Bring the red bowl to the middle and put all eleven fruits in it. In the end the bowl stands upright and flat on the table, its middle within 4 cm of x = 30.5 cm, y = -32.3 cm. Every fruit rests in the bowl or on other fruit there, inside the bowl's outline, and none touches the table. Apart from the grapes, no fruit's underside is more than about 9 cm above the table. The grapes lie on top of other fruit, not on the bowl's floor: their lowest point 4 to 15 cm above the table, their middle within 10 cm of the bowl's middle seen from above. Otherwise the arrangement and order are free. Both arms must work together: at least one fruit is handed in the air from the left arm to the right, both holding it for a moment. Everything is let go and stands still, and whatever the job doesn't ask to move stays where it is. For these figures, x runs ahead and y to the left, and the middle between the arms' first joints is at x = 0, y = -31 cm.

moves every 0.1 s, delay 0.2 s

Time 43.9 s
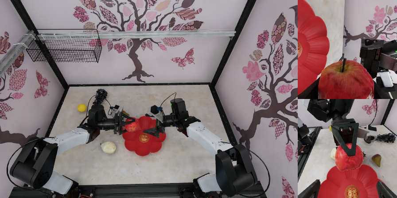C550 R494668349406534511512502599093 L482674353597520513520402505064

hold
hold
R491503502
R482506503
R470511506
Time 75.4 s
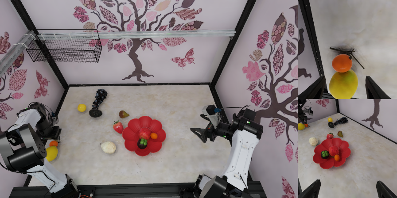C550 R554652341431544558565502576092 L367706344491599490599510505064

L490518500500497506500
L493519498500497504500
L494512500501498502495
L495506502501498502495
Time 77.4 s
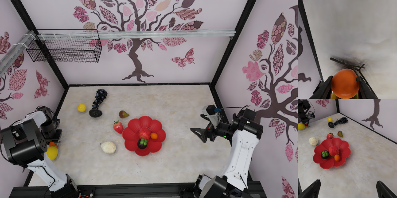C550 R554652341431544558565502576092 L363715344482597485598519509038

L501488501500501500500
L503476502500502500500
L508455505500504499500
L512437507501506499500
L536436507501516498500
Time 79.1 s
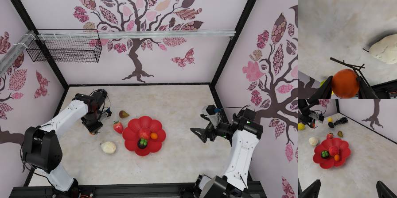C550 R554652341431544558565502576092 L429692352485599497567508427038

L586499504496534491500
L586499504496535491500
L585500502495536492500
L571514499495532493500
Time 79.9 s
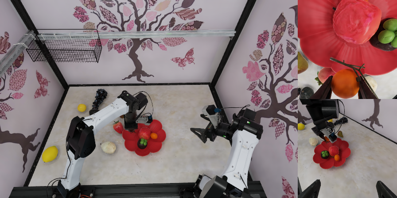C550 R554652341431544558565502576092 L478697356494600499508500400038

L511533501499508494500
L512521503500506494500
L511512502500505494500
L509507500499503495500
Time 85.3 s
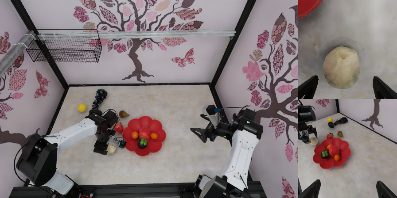C550 R554652341431544558565502576092 L444707333497600497477496403087

L506517503501501499495
L505510502501501500495
L505506501500501500491
L504505500499501500491
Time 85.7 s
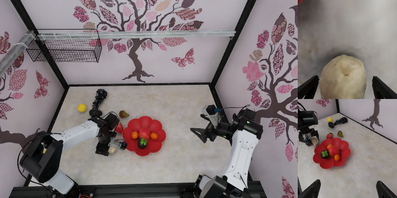C550 R554652341431544558565502576092 L445713334498600498477498403084

L504505499499501501491
L503505498499501501491
L503504498499501501491
L502502499499500500491
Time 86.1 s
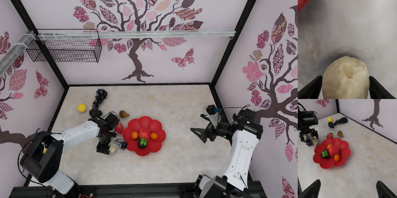C550 R554652341431544558565502576092 L445713335499600499477499403073

L500501499499500500491
L500501499499500500491
L500500499499500500491
L500500499500500500495
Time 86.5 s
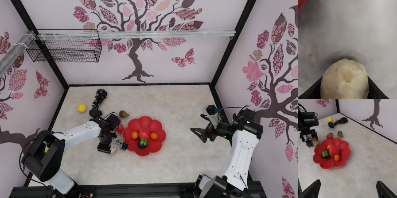C550 R554652341431544558565502576092 L446714335498600498476498403060

L500499500500500500495
L500500500500500500495
L500499500500500500506
L500499500
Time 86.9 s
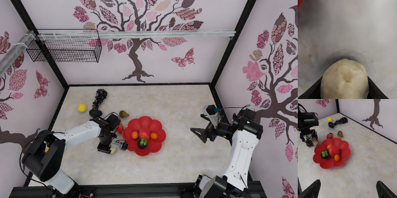C550 R554652341431544558565502576092 L446714335498600498476498403059

hold
L500488500500498500500
L500475500500497499500
L504457503500495499500
L507443506501493498500
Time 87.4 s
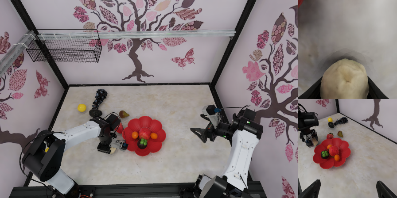C550 R554652341431544558565502576092 L446714334497600497476497403059

L515447512501481496500
L520458512499471495500
L528476516497461493500
L536490522495456492500
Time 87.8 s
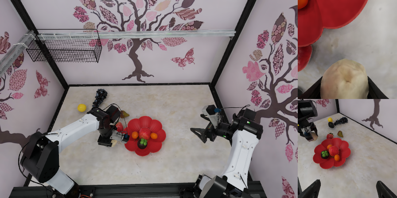C550 R554652341431544558565502576092 L449701339499600500482500402059

L542497528496452492500
L546497532497450491500
L547494534499448490500
L547493536499447489500
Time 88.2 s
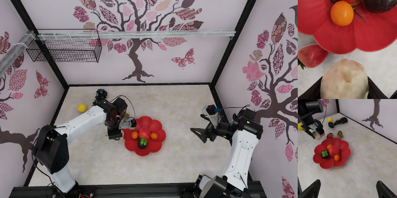C550 R554652341431544558565502576092 L461696348506600500525499403059

L547493537500447489500
L547494538500447489500
L547494537499447490500
L546494538499447490500
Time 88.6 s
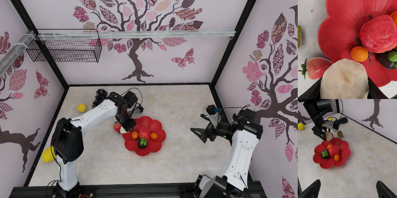C550 R554652341431544558565502576092 L476695360513599505567495426059

L540500535499449491500
L533506531499452492500
L518521520499463495500
L508533513500473497500
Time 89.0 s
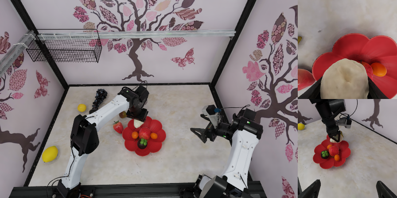C550 R554652341431544558565502576092 L491694372519597512593486465059

L501534508501482499500
L502530510503488499500
L504515511504493498500
L505507511505496498500
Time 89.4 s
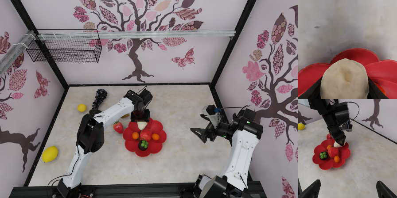C550 R554652341431544558565502576092 L493704374517598513598484491059

L504504510505497499500
L502504508504498500500
L501503508504498500500
L500503507503498500500
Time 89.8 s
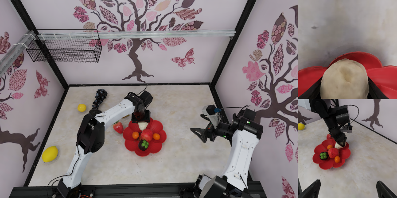C550 R554652341431544558565502576092 L494706374518597514598483494059

L499503507503499500500
L499502505
L499501503
L499500502
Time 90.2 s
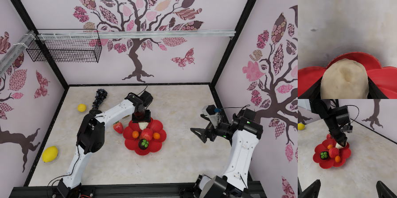C550 R554652341431544558565502576092 L495707376518597517598482495059

hold
hold
hold
L500500499500500501514
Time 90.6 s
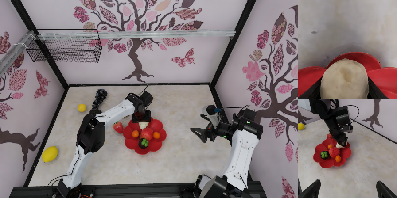C550 R554652341431544558565502576092 L495707376518597518598482495059

L500500499500500501512
L499500499499500500507
hold
hold
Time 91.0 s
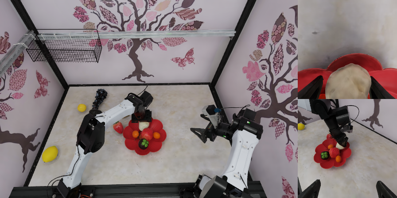C550 R554652341431544558565502576092 L494707376518597519598483495072

L501500498
L499489495
L497478493
L491457490498499499500
L486437488498498498500
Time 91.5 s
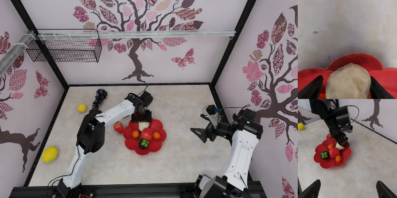C550 R554652341431544558565502576092 L494707376517597518598483495072

L462442487492489496500
L437453487486481494500
L416471488481474494506
L409487487478472495506
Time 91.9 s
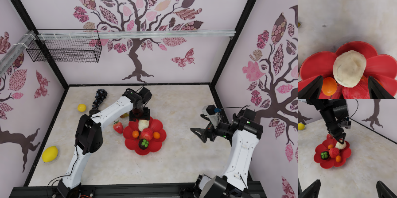C550 R554652341431544558565502576092 L489697373516598514599483499072

L422497485478474494505
L437499483480477493500
L462502485485482493500
L480504487489486493500
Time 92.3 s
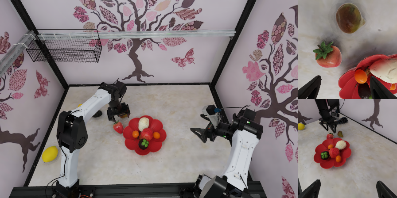C550 R554652341431544558565502576092 L459696373516599498594485532078

L496499489494492494500
L503494492497496495500
L505490496500498496500
L504489497501498496500
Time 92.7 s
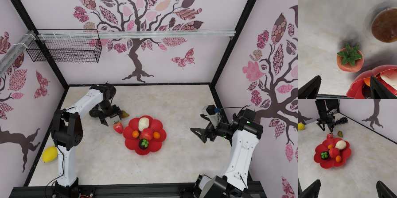C550 R554652341431544558565502576092 L450701371520597488588488547078

L503489497501499497500
L503490497501499497500
L503490497
L501491498
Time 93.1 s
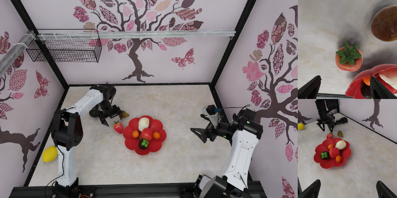C550 R554652341431544558565502576092 L450701371521597488587487547078

L501494499
L500498499
hold
hold
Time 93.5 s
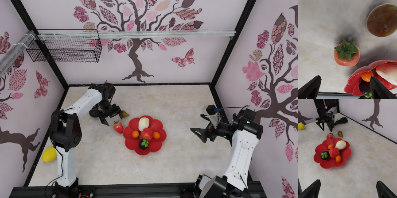C550 R554652341431544558565502576092 L451698370523597490586484548078

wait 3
L501502500500488504500
L502503501500475509500
L502503504501465512500
L503501507503460514500
L502501510505458516500
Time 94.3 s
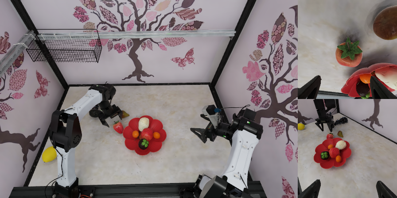C550 R554652341431544558565502576092 L451699369521597489580489559078

L499502510505456517500
L498504510505461515500
L497505511505466513500
L496516511504477509500
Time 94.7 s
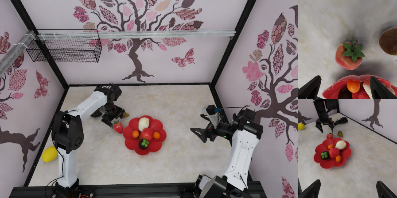C550 R554652341431544558565502576092 L453700369510599496554498584078

L496527511504486506500
L497537509503493505500
L497543507502497504500
L499539509502498504500
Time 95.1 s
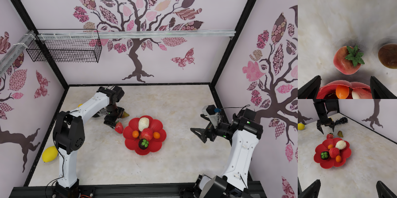C550 R554652341431544558565502576092 L453702370504600500534499594078

L500536509502499503500
L500527509502500503495
L499519506502500503495
L499513506501500503491
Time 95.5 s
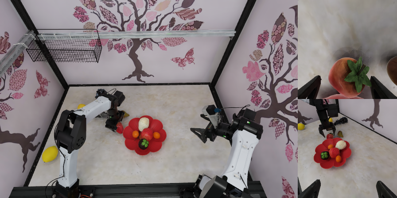C550 R554652341431544558565502576092 L452711370503600500531499595077

L498512504501500503491
L498512503500501504491
L498512503500501504491
L498510502500500503491
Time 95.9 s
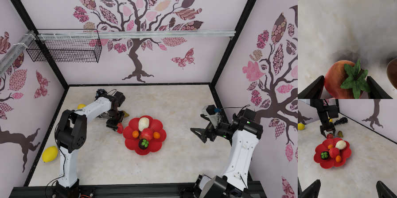C550 R554652341431544558565502576092 L453713371504600501531498595065

L498507502500500502491
L498504501500500502491
L498504501500500502491
L498504501500500501491
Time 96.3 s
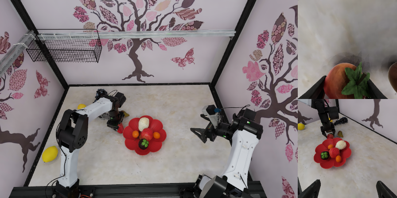C550 R554652341431544558565502576092 L452714371502600501531498595057

L498504501500500501491
L498504501500500501495
L499504501500500501495
L498503501500500501495
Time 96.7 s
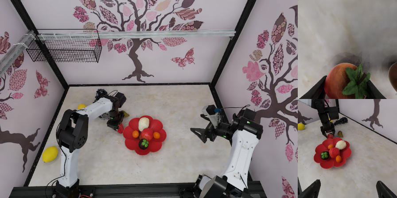C550 R554652341431544558565502576092 L452714371501600501532498595055

L499503501500500501506
L499503502
L498503501
L499503501
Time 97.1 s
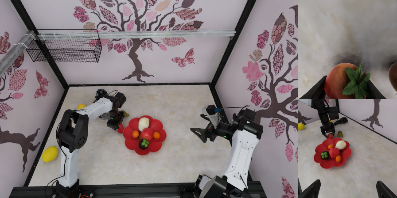C550 R554652341431544558565502576092 L452714371501600501532498595055

L498503501
L498503501
L499503501
L499503501
L499503501
L499503501
L499503501
L499503501
L499493501
L499482501
L499461501
L500441500
L519433487500507499500
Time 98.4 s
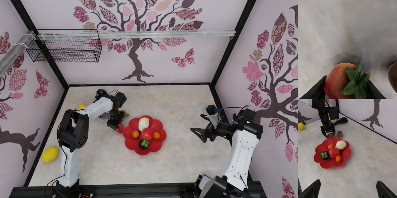C550 R554652341431544558565502576092 L452713372500600501532499595055

L536436472498513499500
L549457456496518499500
L555473451495521499500
L534498462495514499500
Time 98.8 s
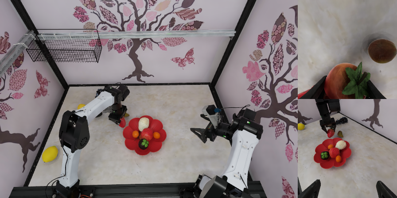C550 R554652341431544558565502576092 L460699372500600505538496592055

L516512478497508498500
L502519490498503498500
L499517497499501497500
L503504501501501495500
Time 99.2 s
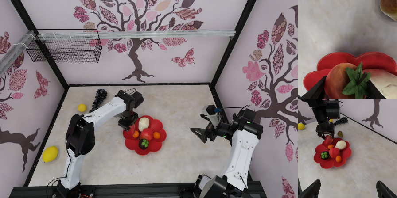C550 R554652341431544558565502576092 L472701361497600501552501585055

L504496502501501495500
L503492501501501495500
L501491499500501496500
L500491498499501496500
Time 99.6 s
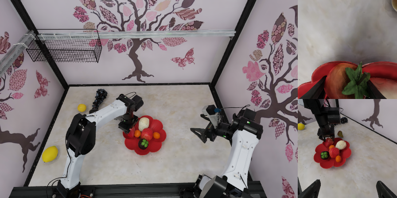C550 R554652341431544558565502576092 L472706361498600501553500585055

L500490497499501497500
L500490497499500497500
L500491497
L500491497
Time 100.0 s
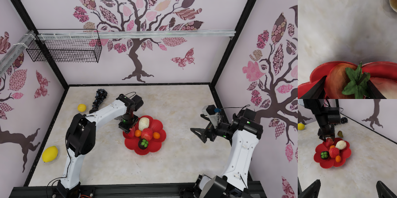C550 R554652341431544558565502576092 L472707362499600502553499585055

L500491497
L500492498
L500494498
L500497499
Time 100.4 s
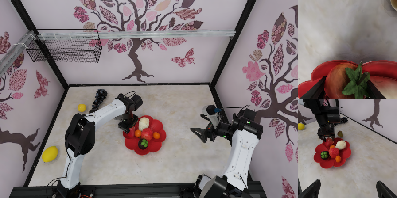C550 R554652341431544558565502576092 L472706361500600501553499585055

hold
hold
hold
hold
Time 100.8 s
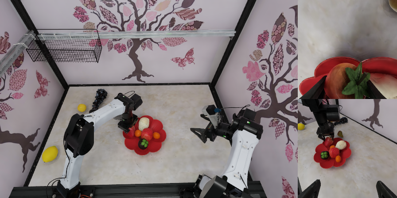C550 R554652341431544558565502576092 L472704361501600501553499585055

L500500500500500500514
L500500500500500500512
L500500500500500500507
hold
hold
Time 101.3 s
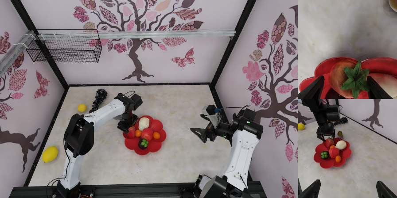C550 R554652341431544558565502576092 L472704361501600501553499585067

hold
L500489500500501500500
L501478500
L497457500500504500500
L493441500500506500500
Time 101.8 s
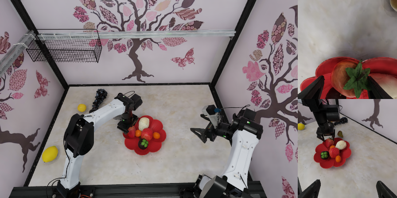C550 R554652341431544558565502576092 L472703360500600500553500585067

L465454490497512501500
L439474479494516503500
L419494471491520504500
L418501474493523503500
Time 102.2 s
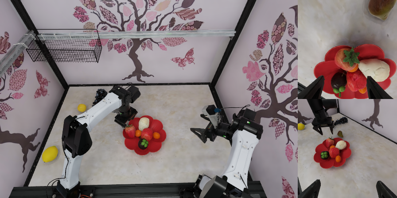C550 R554652341431544558565502576092 L468689361502600502558497581067

L424504478495526501508
L428505481496527501508
L428505485497528500509
L426506486498528501505
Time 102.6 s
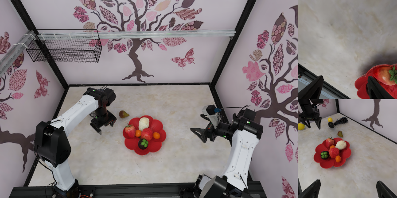C550 R554652341431544558565502576092 L439688350498600491570507571072

L423506486498529502507
L422506485498530503505
L421505486498531503507
L420506486498531504505
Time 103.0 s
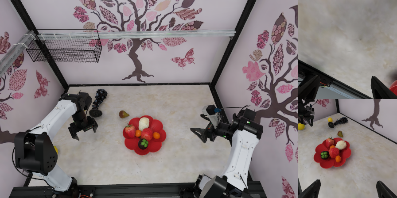C550 R554652341431544558565502576092 L415689343498599487583509556082

L419506486497531504500
L419506485497532504500
L424507487497531504500
L430508489497530504500
